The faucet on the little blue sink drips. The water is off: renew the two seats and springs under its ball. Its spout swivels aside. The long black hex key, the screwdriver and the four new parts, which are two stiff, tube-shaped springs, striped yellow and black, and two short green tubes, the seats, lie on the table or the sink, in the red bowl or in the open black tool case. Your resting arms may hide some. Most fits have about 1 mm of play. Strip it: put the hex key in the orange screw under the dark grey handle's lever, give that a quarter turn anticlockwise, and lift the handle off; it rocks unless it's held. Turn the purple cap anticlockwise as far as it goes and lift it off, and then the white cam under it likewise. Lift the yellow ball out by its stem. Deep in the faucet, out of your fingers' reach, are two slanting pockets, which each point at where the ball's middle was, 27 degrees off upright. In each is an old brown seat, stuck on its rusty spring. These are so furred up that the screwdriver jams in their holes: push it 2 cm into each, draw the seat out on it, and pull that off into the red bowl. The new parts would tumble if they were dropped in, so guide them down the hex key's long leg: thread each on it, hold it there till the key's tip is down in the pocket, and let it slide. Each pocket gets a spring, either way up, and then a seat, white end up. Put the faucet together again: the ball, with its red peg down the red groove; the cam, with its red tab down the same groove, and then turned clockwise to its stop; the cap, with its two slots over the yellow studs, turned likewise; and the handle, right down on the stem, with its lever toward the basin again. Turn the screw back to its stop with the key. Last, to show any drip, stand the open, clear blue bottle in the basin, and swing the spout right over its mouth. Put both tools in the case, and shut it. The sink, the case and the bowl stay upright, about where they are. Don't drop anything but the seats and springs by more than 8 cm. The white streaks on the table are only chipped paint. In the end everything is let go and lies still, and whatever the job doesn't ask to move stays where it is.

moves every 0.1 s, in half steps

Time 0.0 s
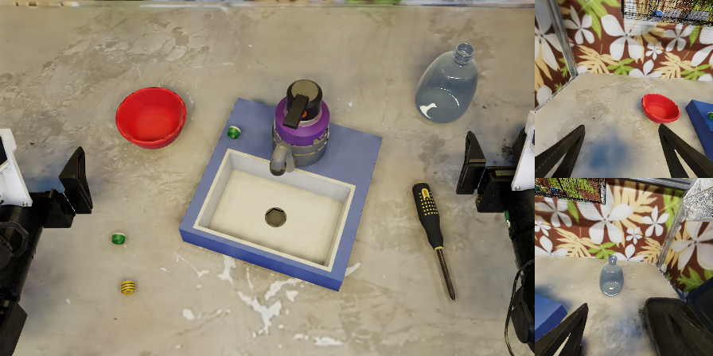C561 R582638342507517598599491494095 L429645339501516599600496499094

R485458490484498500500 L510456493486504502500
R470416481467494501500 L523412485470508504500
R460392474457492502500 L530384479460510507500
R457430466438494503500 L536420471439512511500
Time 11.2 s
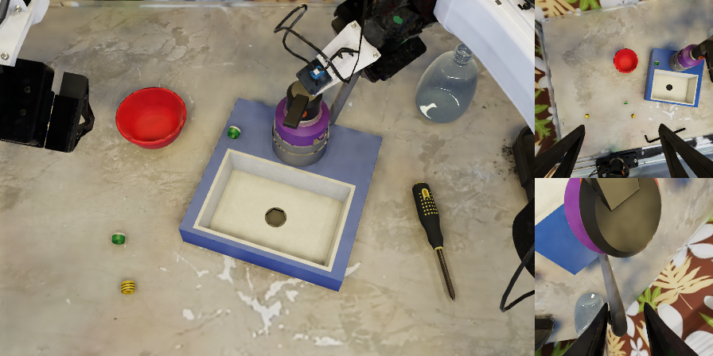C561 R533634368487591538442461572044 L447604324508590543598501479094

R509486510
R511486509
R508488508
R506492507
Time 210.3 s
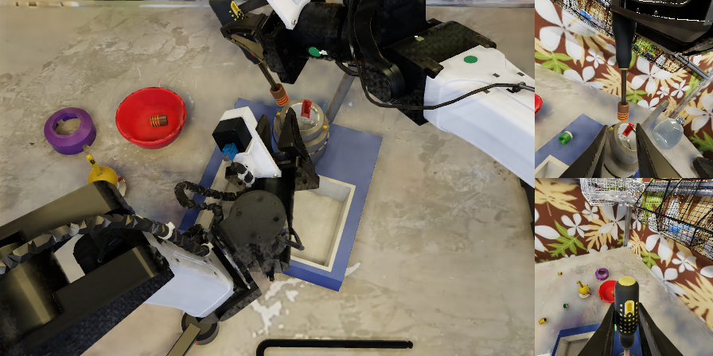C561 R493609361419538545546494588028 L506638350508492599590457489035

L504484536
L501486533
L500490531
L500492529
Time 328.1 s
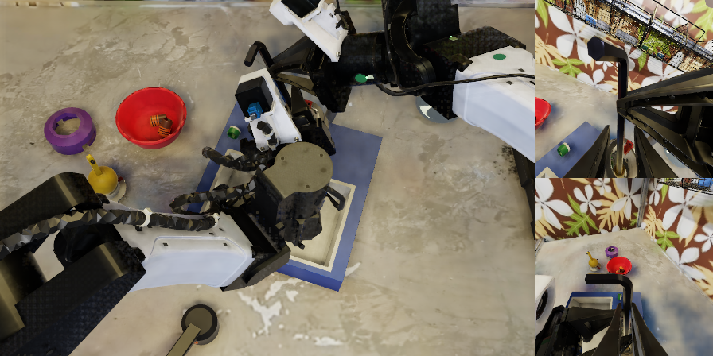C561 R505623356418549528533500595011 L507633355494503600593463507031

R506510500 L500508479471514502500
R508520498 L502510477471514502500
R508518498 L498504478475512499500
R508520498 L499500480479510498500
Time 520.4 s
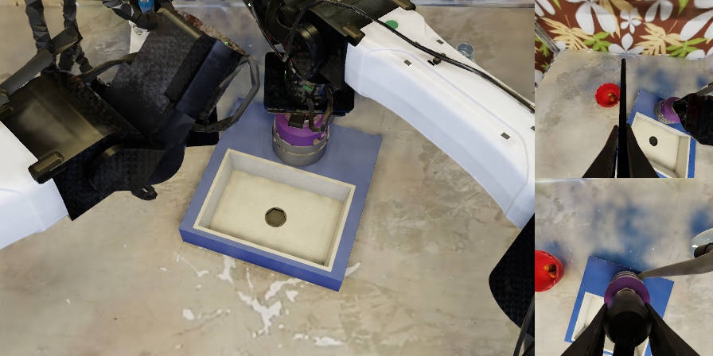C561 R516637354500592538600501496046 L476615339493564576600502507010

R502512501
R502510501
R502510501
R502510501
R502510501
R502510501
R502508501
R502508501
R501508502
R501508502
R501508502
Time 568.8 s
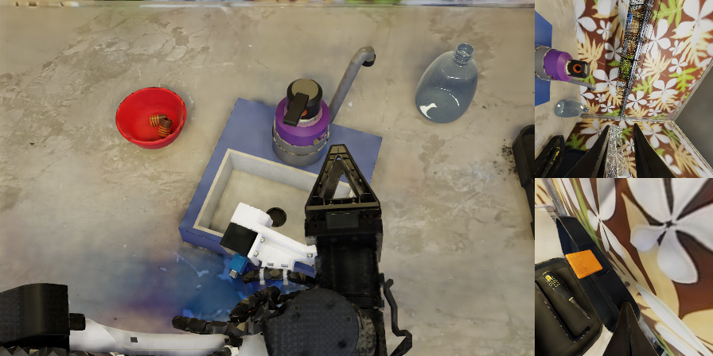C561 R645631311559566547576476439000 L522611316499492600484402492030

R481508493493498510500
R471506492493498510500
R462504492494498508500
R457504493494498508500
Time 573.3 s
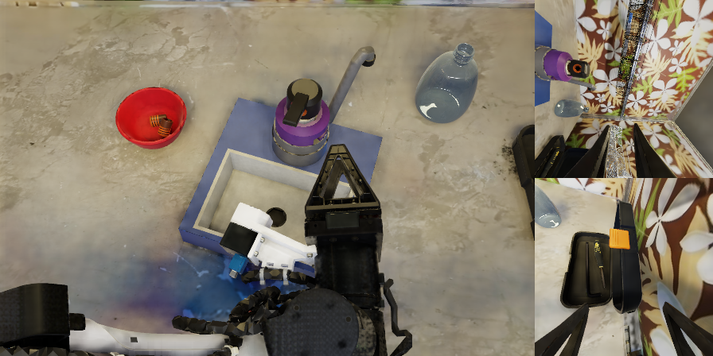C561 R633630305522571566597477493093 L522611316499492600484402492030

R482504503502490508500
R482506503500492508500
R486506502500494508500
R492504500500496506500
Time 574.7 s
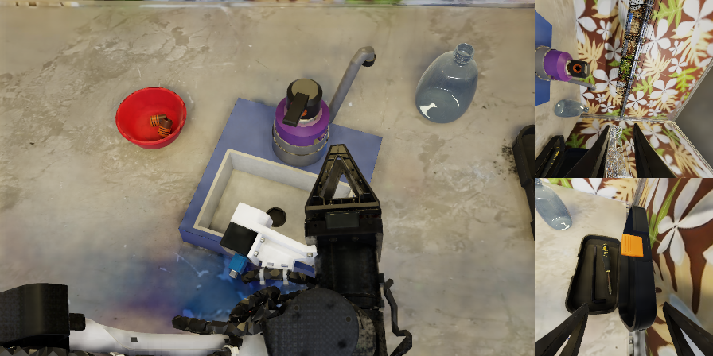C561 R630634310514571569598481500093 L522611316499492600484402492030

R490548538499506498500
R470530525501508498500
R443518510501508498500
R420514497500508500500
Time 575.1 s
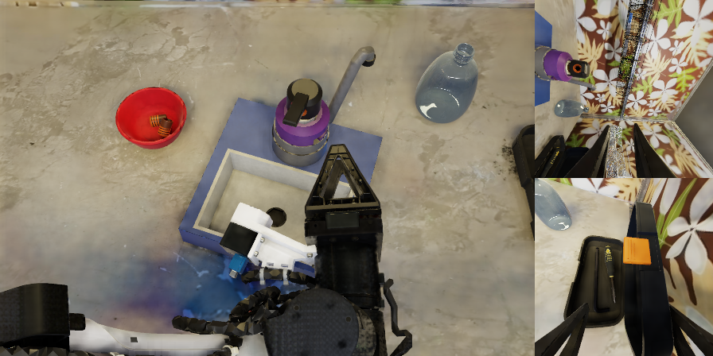C561 R625637315516570569598478500093 L522611316499492600484402492030

R414524491499508504500
R415532486497508505500
R421544485496510507500
R423552486494512508500
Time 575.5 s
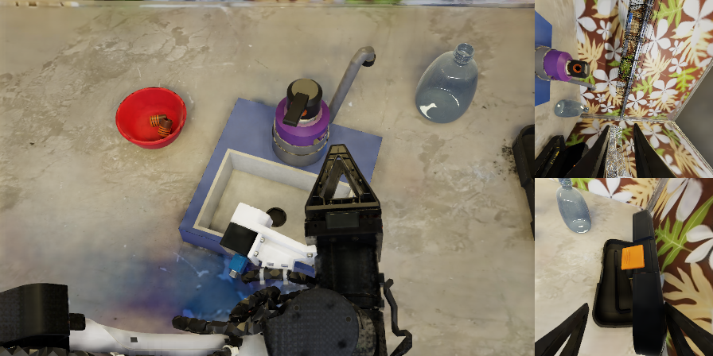C561 R610639315514569571597478502093 L522611316499492600484402492030

R432560488493514506500
R443564491495516505500
R471550492497516503500
R486544494498518501500
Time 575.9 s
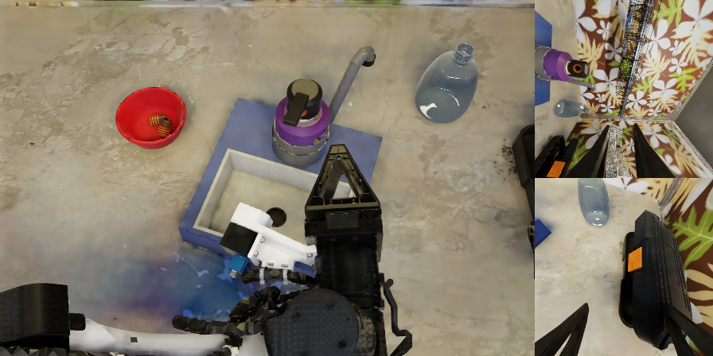C561 R598647313512572568598481503093 L522611316499492600484402492030

R491536498501518498500
R490534501503514497500
R494534500503512497500
R501526502505512496500
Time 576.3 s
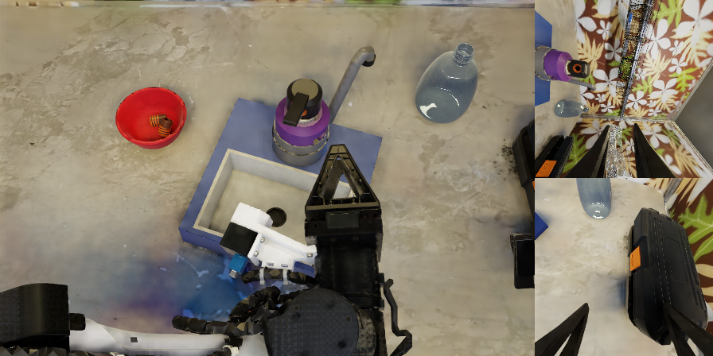C561 R595653313513573567598481501093 L522611316499492600484402492030

R501522504505510496500
R503514503505510496500
R505512503505510496500
R503514503505508496500
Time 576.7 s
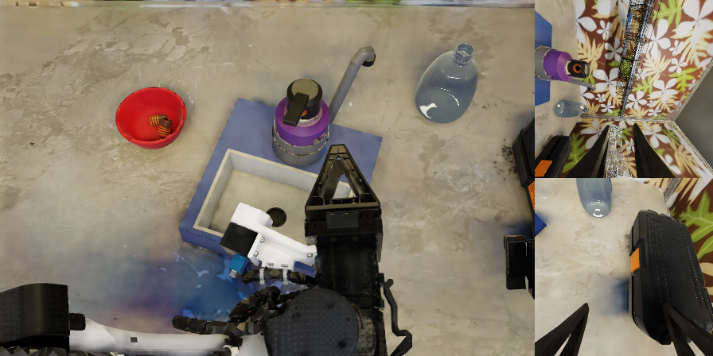C561 R594655313514573567598481500093 L522611316499492600484402492030

R501520502505508496500
R501520502505508496500
R502514501505508496500
R507508502505508496500
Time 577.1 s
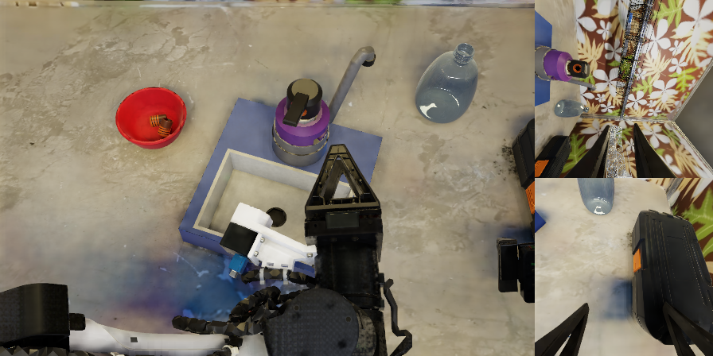C561 R593657313514572568598481500093 L522611316499492600484402492030

R507504502505508496500
R507504502505506496500
R506506500503506497500
R508506500503506497500
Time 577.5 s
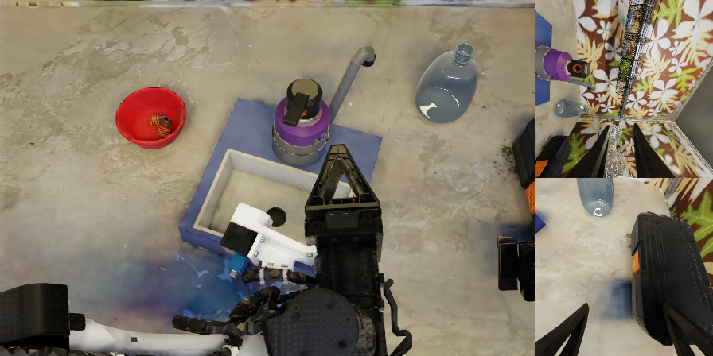C561 R593656313515572568598481499093 L522611316499492600484402492030

R508506500503506497500
R506506498503506497500
hold
hold
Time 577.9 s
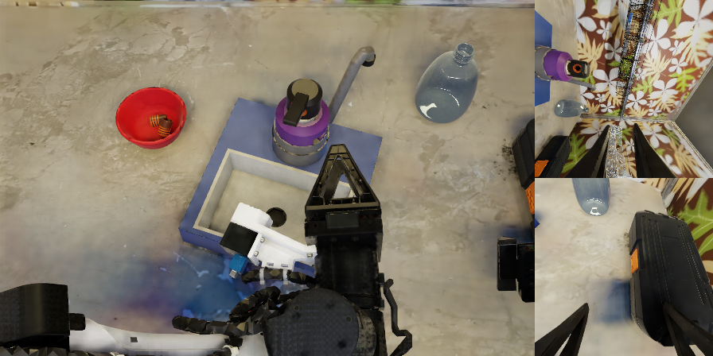C561 R593657313517571569598479497093 L522611316499492600484402492030

hold
hold
hold
hold
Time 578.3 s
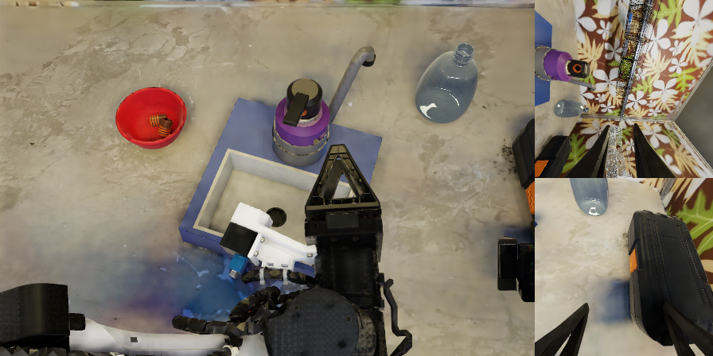C561 R594657313518571569598479496093 L522611316499492600484402492030

R495458481498498501460
R490414463498498501460
R477398500493498506474
R467408545489498511495
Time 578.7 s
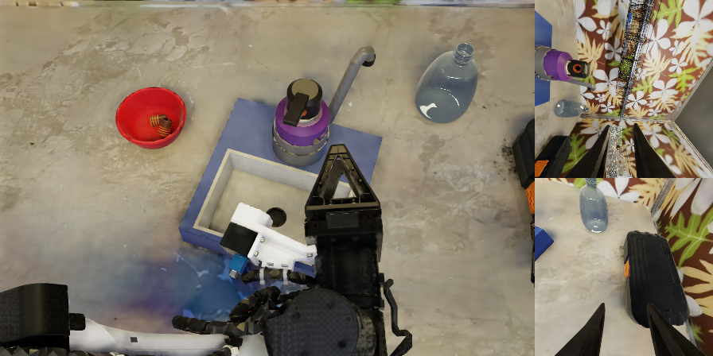C561 R592643314517567572598479496051 L522611316499492600484402492030

R462460571479498514500
R473488574478502512500
R479482574488506510500
R488468561500506506500
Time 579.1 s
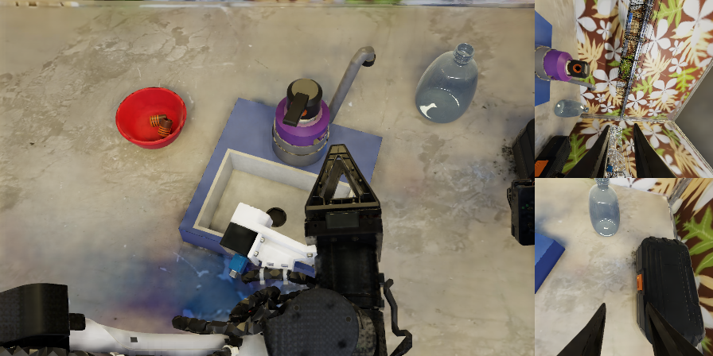C561 R587643325512578562599485500050 L522611316499492600484402492030

R486460568502504508500
R485464573502504508500
R479462589500502508500
R484468569500500506500
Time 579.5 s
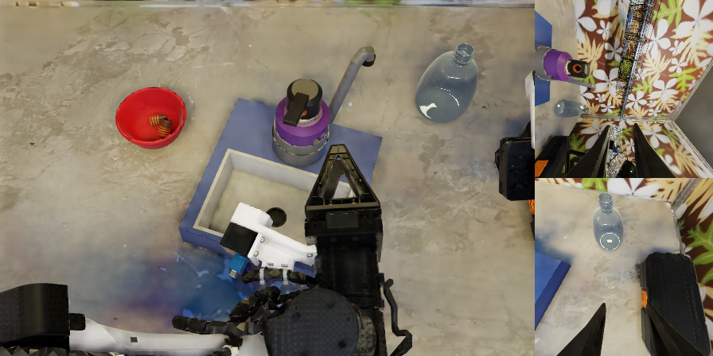C561 R584639336509579561599489499050 L522611316499492600484402492030

R484468569500502506500
R480468572498502507500
R474470584496500509500
R480476564496500507500
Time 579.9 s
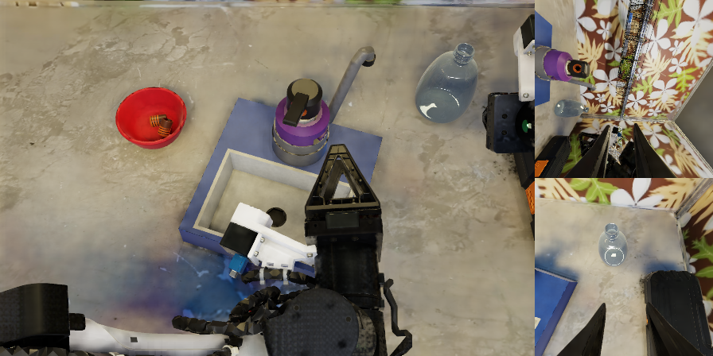C561 R581635349507579560600492499050 L522611316499492600484402492030

R481480559494500508500
R478480562492500508500
R475478573493498510500
R477484558492498508500
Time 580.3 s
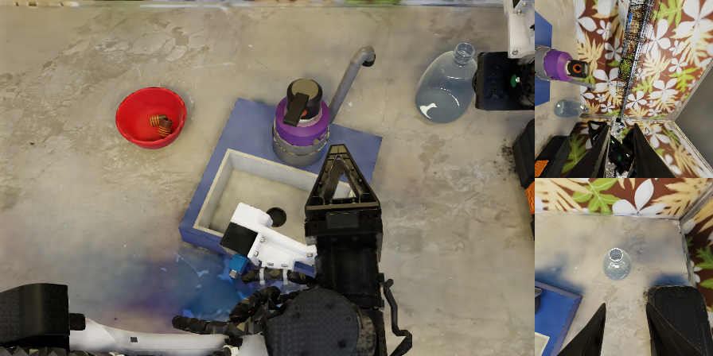C561 R579632360506581559600495498050 L522611316499492600484402492030

R481494545492498508500
R483500536491498507500
R483504536493496506500
R484504531493496506500
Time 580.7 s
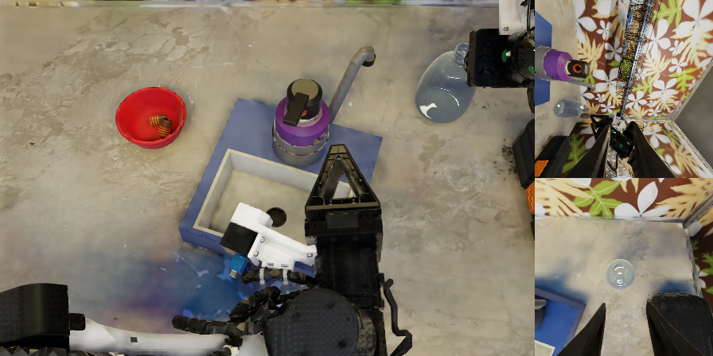C561 R577633366504582557600497498050 L522611316499492600484402492030

R486502525495496505500
R487498522497498505500
R487498520497498505500
R487500522497498505500
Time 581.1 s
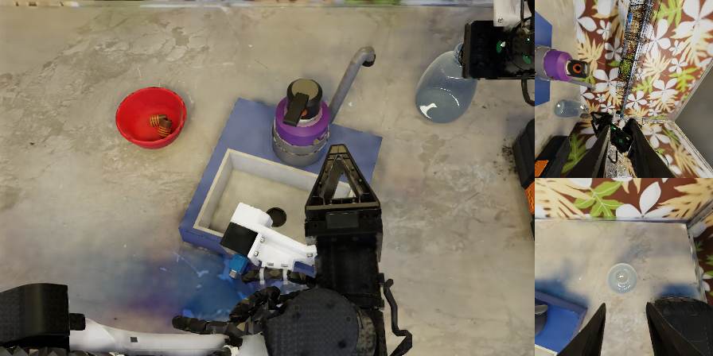C561 R576633370503583556600498497050 L522611316499492600484402492030

R487500522497496505500
R489500520497496503500
R491500513
R492498508
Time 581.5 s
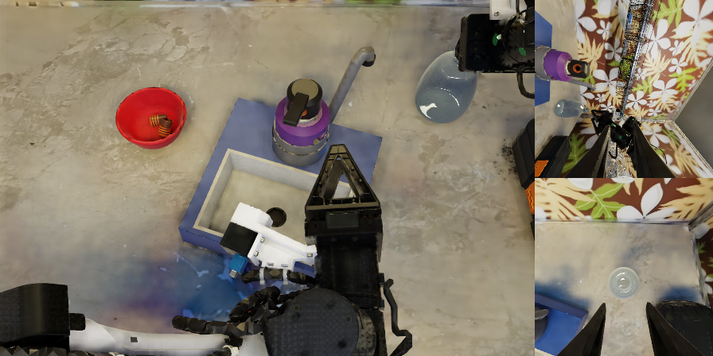C561 R575633372502583556600499498050 L522611316499492600484402492030

R493498504
R493498504
R493498506
R493498506
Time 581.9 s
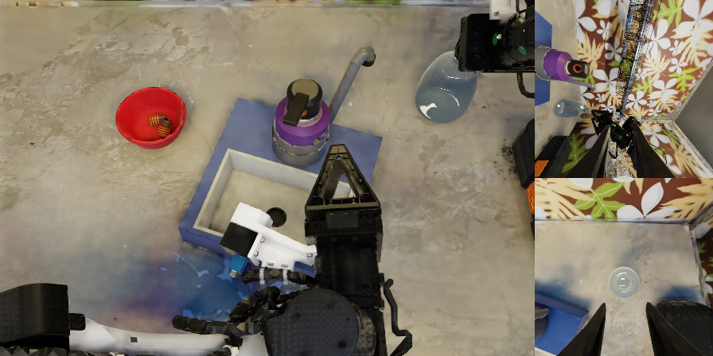C561 R575633372502583555600499498050 L522611316499492600484402492030

R493498504
R494502502
R496502499
hold
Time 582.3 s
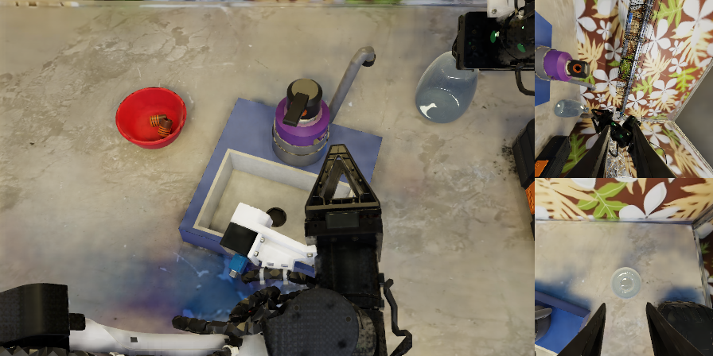C561 R574633372501584555600500499050 L522611316499492600484402492030

hold
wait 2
R506514513
R508528523500502500500
R509530526
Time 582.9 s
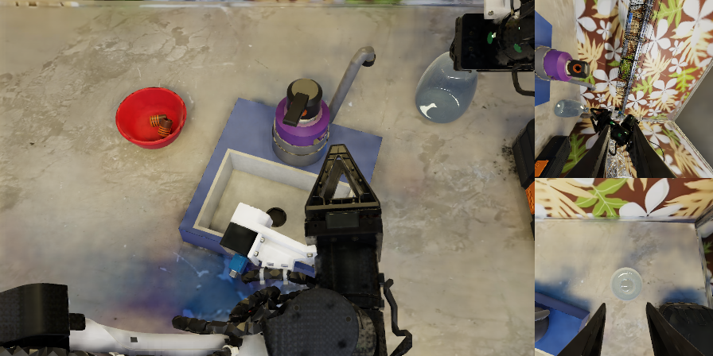C561 R574636373501585553600500499050 L522611316499492600484402492030

R510528528
R507516527
R506508528508502500500
R506504523508502500500
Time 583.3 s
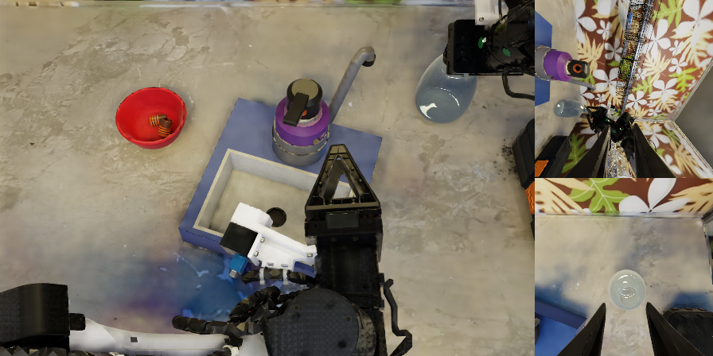C561 R574641376501585552600500499050 L522611316499492600484402492030

R506504521506502500500
R508508521
R508510521
R508510521
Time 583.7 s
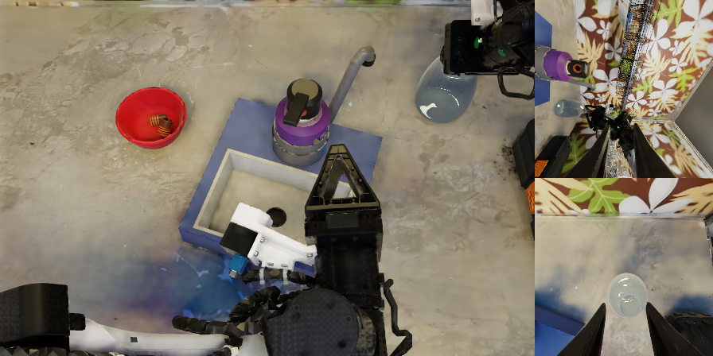C561 R574643378501585553600500499050 L522611316499492600484402492030

R507506517
R508500514
R507496510
R507496510
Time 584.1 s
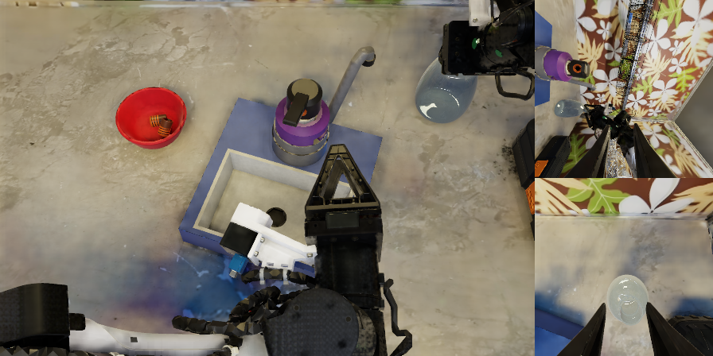C561 R574644379501585553600500499050 L522611316499492600484402492030

R507496509
R507496509
R508498506
R507498504
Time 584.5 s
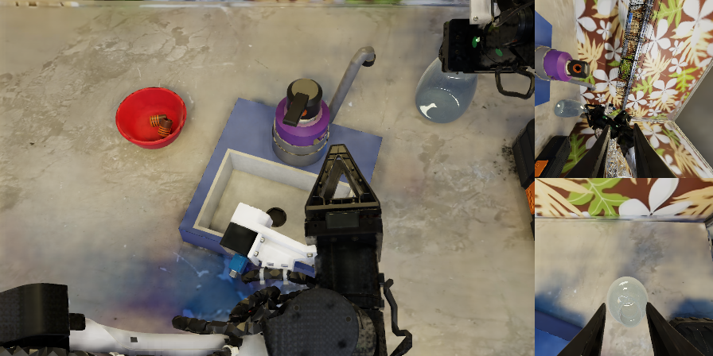C561 R574643380501584554600500499050 L522611316499492600484402492030

R507500502
hold
hold
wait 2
R499502498500500500494
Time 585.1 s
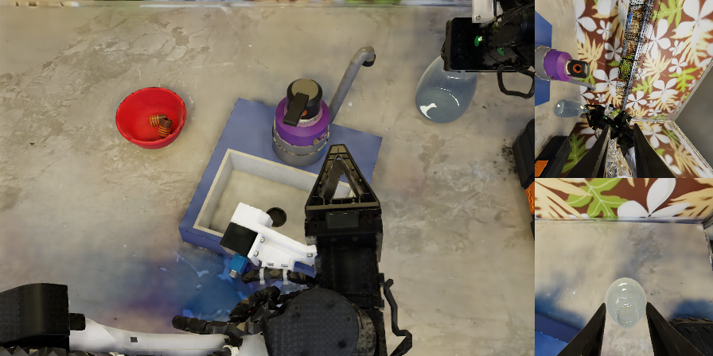C561 R575643380501584555600500498049 L522611316499492600484402492030

R499502498500500500494
R499502498500500500488
R499502498500500500488
R499504498498500501488
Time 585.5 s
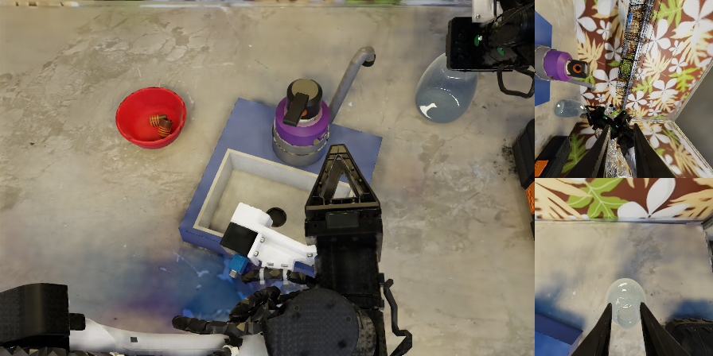C561 R575643380501583555600500498033 L522611316499492600484402492030

R499504498498500501488
R499504496498500501488
R499504496498500501488
R501504498498500501488
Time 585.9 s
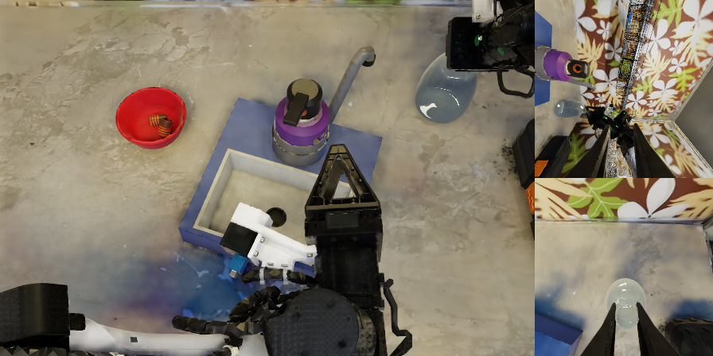C561 R575643380501583555600500498024 L522611316499492600484402492030

R499504498498500501494
R499504498498500501494
R499504496498500501494
R499504498498500501504
R499502498
R499502498
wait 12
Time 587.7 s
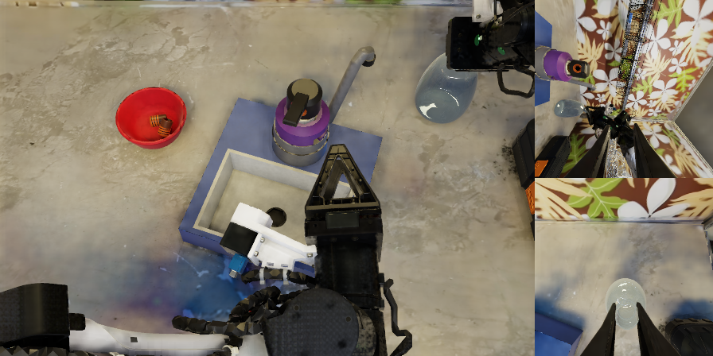C561 R575643380501584555600500498025 L522611316499492600484402492030

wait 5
R500472494 L487504499499500511500
R499442490499502498500 L476508496497500519500
R497414490 L465514495495500528500
R499412498505502496500 L468508496495500526500
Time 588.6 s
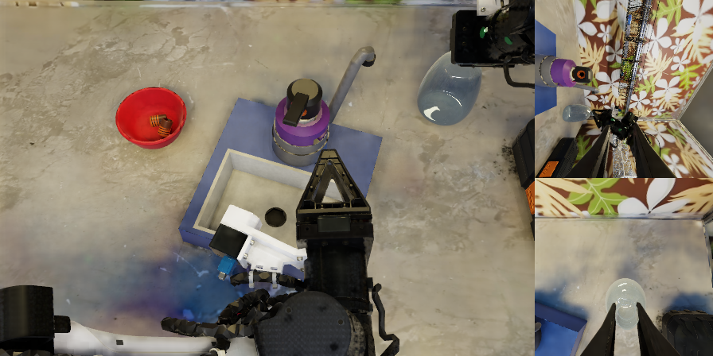C561 R575638378500586551600501498025 L519612316499493600491401493030

R483426478507502496500 L466508497495500528500
R466450451503500497500 L464514498495500535500
R453458436 L460520499494500539500
R444448434512500497500 L460520499495502541500
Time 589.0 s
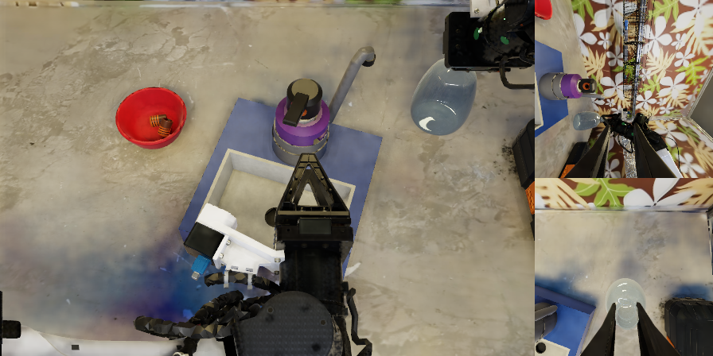C561 R569636371499589546600501499025 L513613315500496600505400496030

R446442438517502495500 L458518497493502541500
R452446447522504496500 L460520497493502541500
R454454446520506497500 L462520496495502541500
R456458448518506497500 L462524496495502541500
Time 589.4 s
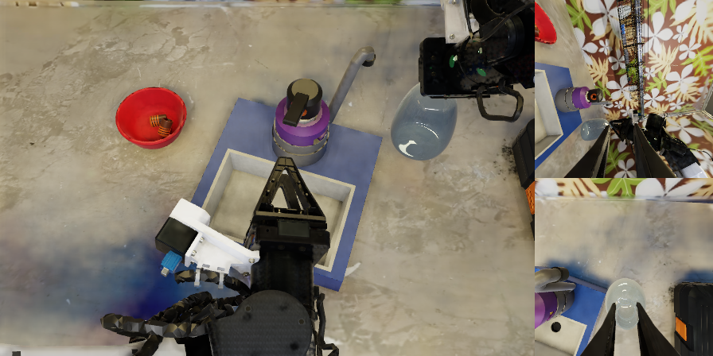C561 R559634359500589546600500501025 L507615314501498600521402498030

R455460448518508497500 L460528497493500543500
R470460467518506497500 L470520498495500533500
R467462463518508497500 L468518498495500533500
R456462460516506500500 L464522498494500537500
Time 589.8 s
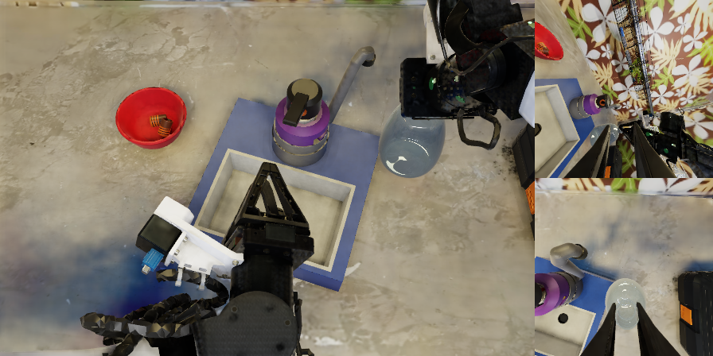C561 R554633351504588547600497499025 L502616314501501600535406500030

R440464448517504502500 L458526497493500541500
R431460445516502506500 L453524496493500543500
R420462445515500510500 L455526496493500543500
R413464447516500514500 L455528496493500543500
